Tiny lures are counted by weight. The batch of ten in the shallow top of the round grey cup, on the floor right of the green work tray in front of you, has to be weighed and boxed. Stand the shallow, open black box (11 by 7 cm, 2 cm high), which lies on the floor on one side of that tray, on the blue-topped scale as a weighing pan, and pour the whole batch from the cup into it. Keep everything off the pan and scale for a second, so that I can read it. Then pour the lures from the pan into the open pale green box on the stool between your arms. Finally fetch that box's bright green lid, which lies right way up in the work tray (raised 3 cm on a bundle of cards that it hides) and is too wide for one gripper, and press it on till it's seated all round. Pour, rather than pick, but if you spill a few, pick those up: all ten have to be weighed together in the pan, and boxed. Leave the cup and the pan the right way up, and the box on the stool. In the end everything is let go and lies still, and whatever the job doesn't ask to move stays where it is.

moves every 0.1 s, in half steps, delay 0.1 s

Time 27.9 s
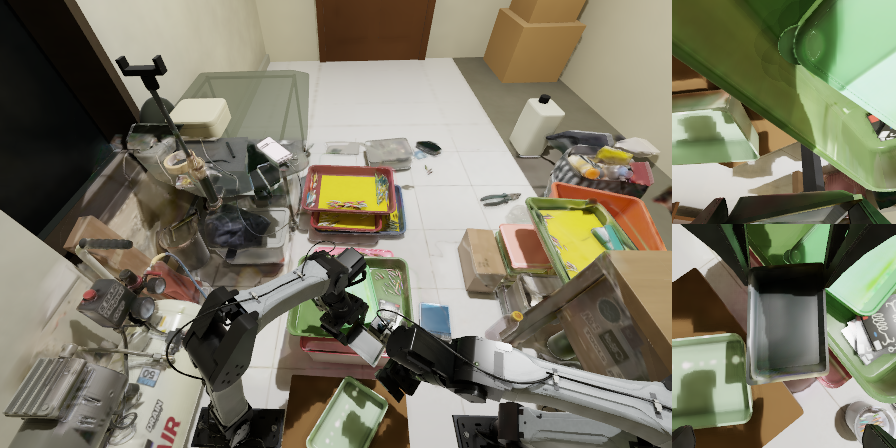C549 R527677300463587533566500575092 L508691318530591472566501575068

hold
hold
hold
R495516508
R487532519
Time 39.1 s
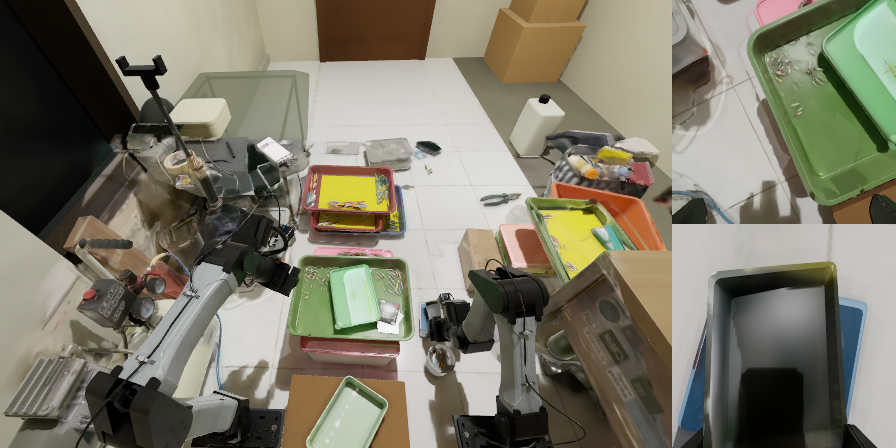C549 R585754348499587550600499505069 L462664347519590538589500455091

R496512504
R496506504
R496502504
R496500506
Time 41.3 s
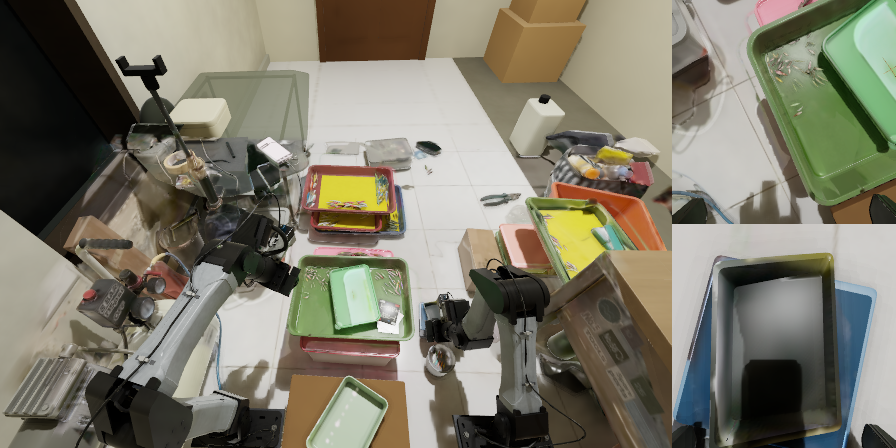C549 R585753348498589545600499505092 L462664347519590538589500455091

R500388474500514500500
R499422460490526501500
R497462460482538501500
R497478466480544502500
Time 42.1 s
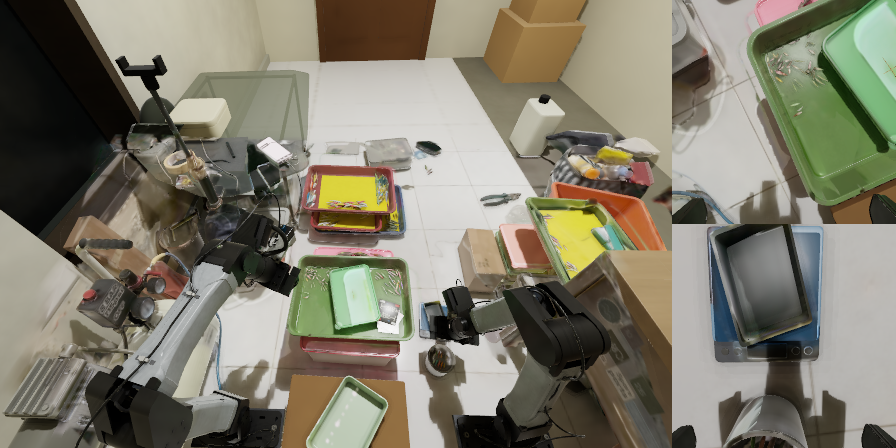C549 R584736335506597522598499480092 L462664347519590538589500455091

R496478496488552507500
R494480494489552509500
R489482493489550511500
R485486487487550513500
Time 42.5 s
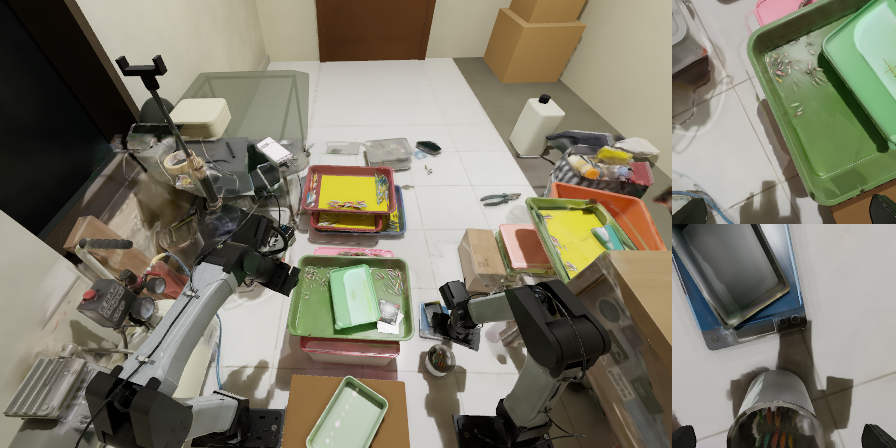C549 R584734331507599509591497458092 L462664347519590538589500455091

R485488483485550517500
R487490483485552517500
R488492481485552519500
R487492481484550521500
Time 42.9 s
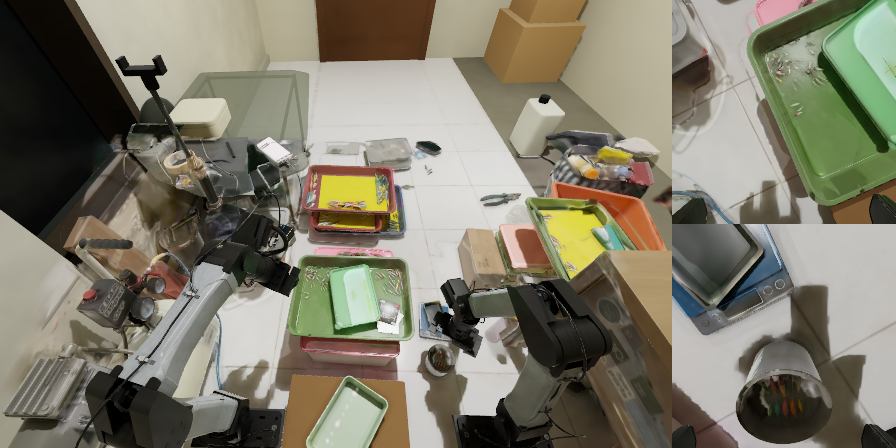C549 R583733327500600497579498439092 L462664347519590538589500455091

R489494489489536515500
R487494493491534515500
R489496489491532515500
R491496485491532515500
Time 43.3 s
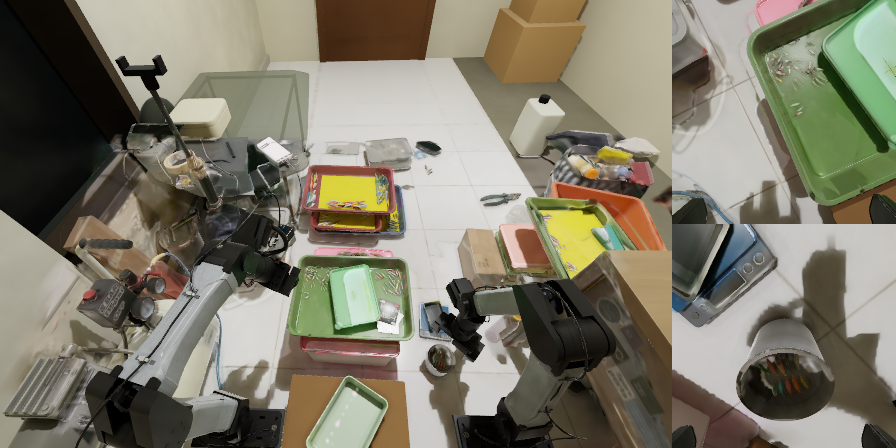C549 R582732324491599491567499426092 L462664347519590538589500455091

R491496483491530515500
R490496479489530515500
R492496473487530515500
R492498473489526513500
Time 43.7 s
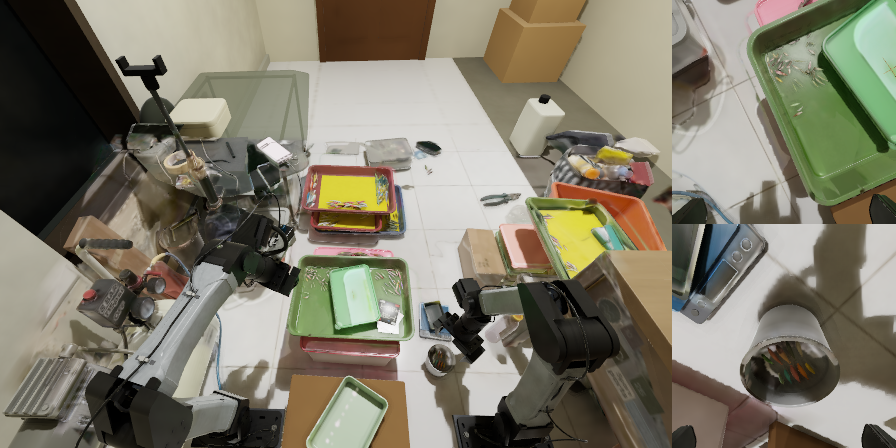C549 R581732323482598489556501417092 L462664347519590538589500455091

R494500474490518507500
R494500480494510504500
R499498484496506500500
R499500484496506500500
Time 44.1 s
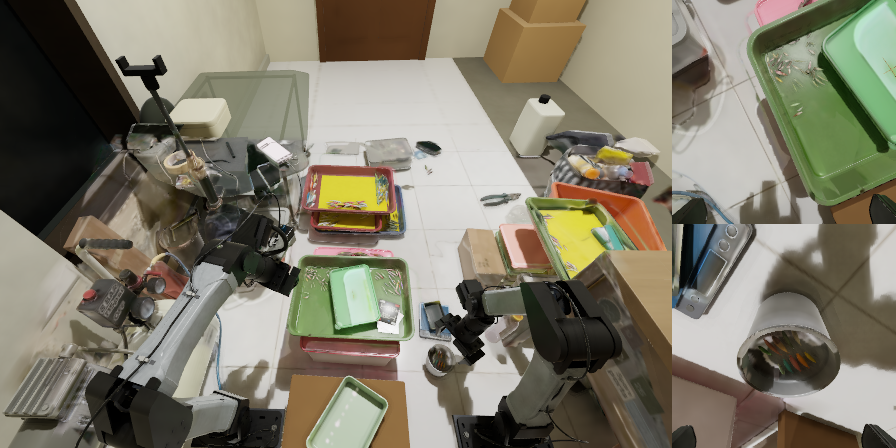C549 R580731322477597488550501413092 L462664347519590538589500455091

R501500484496506500500
R501498488
R502496496
hold
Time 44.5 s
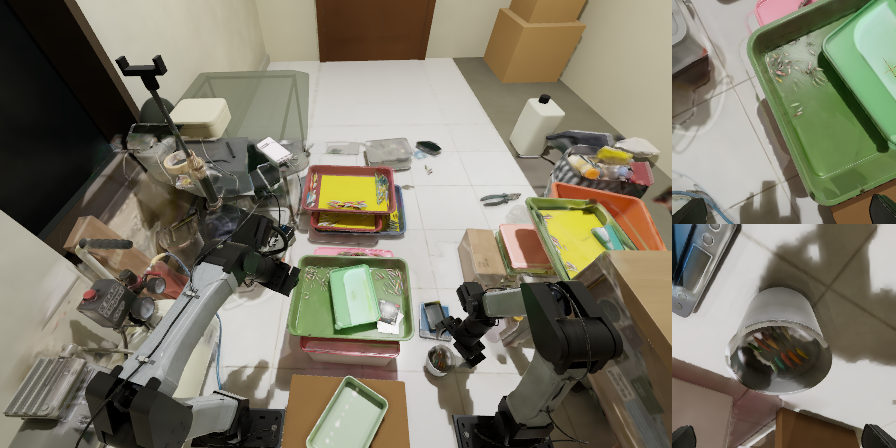C549 R580732320476596486548499412092 L462664347519590538589500455091

hold
hold
hold
R500508500496498506500
R502514500493498513500
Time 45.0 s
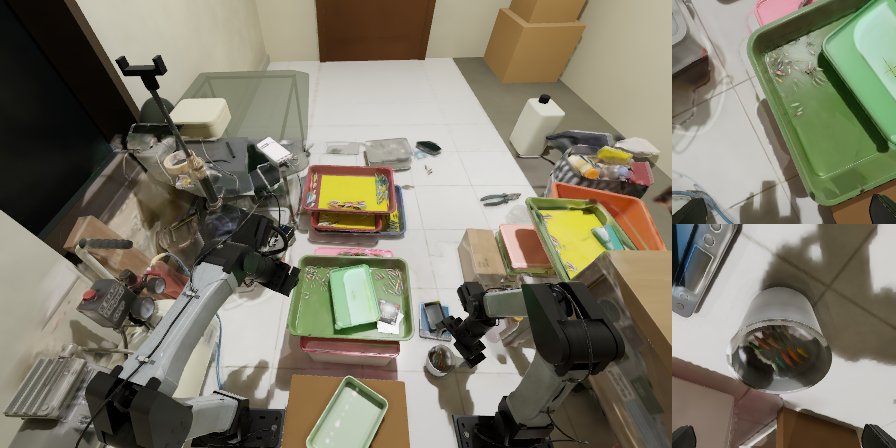C549 R580731320476596487547500412092 L462664347519590538589500455091

R502526502488498523500
R502536506484494529500
R499536516485492535500
R498536520489490539500
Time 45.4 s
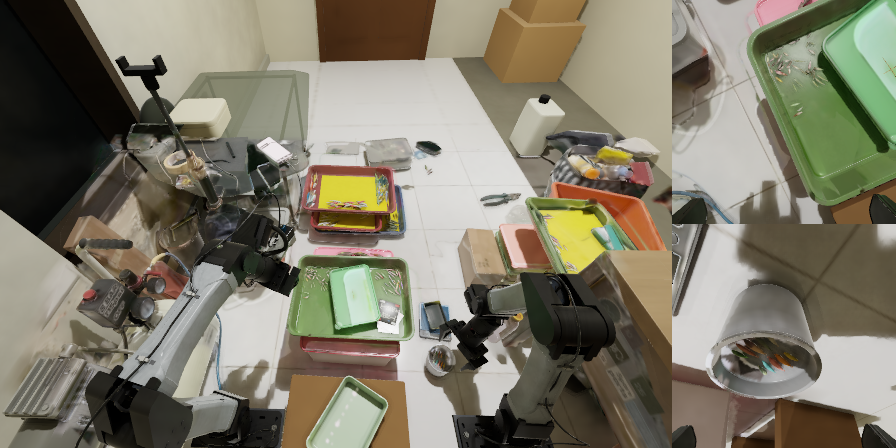C549 R582735318466592479544495410092 L462664347519590538589500455091

R498538520491490541500
R497538518491490541500
R485544511495490535500
R477546508500490526500
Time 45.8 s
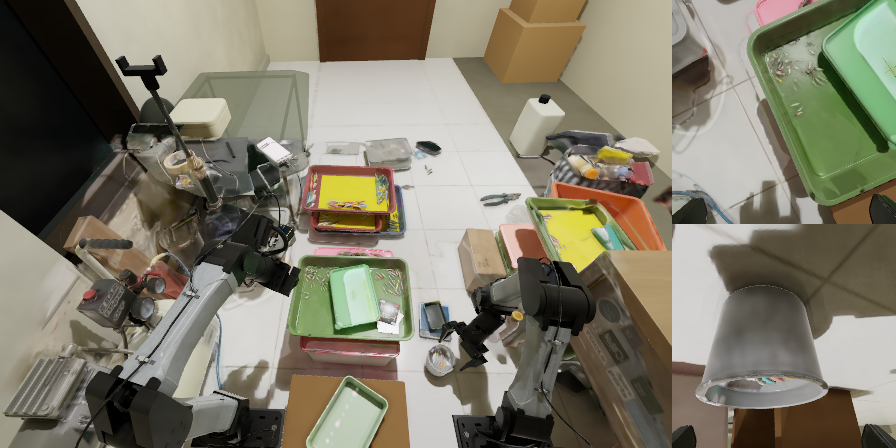C549 R583741319450581469545494411092 L462664347519590538589500455091

R474542500502492520500
R476538502501494516500
R482536501501494512500
R488534495498494506500
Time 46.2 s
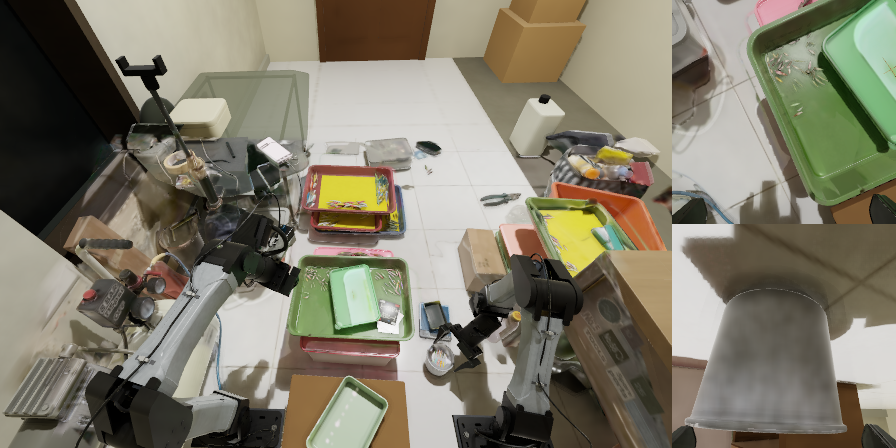C549 R579744319441574469545499411092 L462664347519590538589500455091

R491536489498492500500
R493538483496492496500
R492540477496490494500
R494542470491490493500
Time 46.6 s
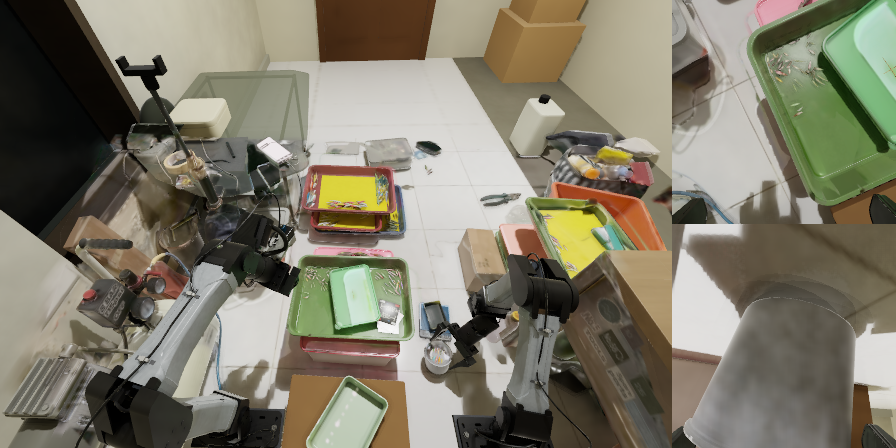C549 R577746322437572473544505410092 L462664347519590538589500455091

R495542464489490493500
R499538460487492491500
R503534460485492489500
R507532461485492489500
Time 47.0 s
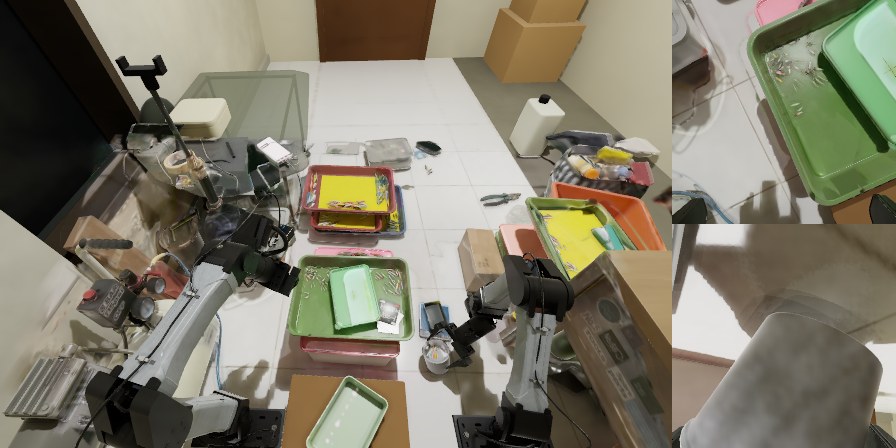C549 R575747322436572474545507411092 L462664347519590538589500455091

R505530465487492489500
R506526469489492491495
R506526469489492491495
R506526469489492491495
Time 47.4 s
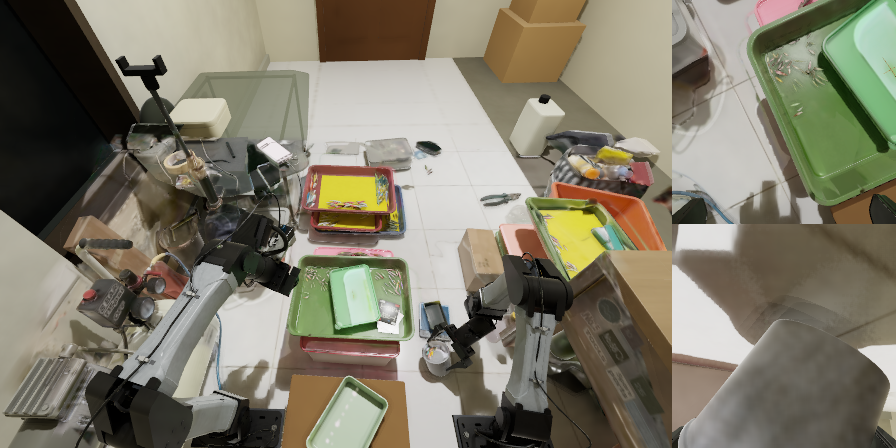C549 R575748321436572473545506411092 L462664347519590538589500455091

R506526469489492491506
R506526469489492491500
R506526469489492491500
R506526469489492491500
R506526469489492491500
R506526469489492491500
R506526469489492491500
R506526469489492491500
R506526469489492491500
R506526469489492491500
R505506482496496494514
R502486494500498498500
R503484492
R506482496500496496500
